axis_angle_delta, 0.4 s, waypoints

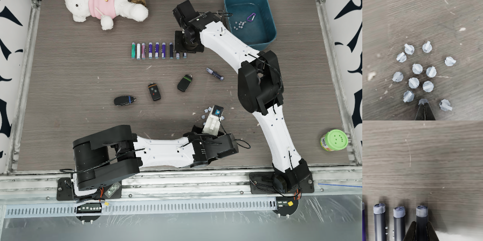R 497 -14 15, 33 15 -93, 0 -99 -16, 12. L 179 -82 17, 60 -22 -76, -37 -93 -2, 2. Camera -44 26 861, 29 -2 -96, -3 -100 1

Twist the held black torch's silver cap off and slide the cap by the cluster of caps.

right position: 0.2 0.3 3.1; rotation: 0.58 -0.82 0.01 3.2; gripper: 2.7
left position: -0.1 -0.2 2.4; rotation: -0.98 0.02 -0.21 2.6; gripper: 2.0
